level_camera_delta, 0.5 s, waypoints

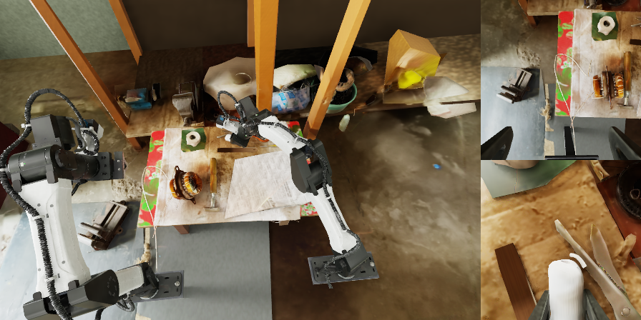R -47 881 606, -46 85 25, 35 -8 93, 30. L -374 602 328, -3 88 47, 100 0 7, 94. Camera 904, -2 87 50, 100 3 0

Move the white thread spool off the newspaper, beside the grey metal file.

R500504499500500500516 L500500500
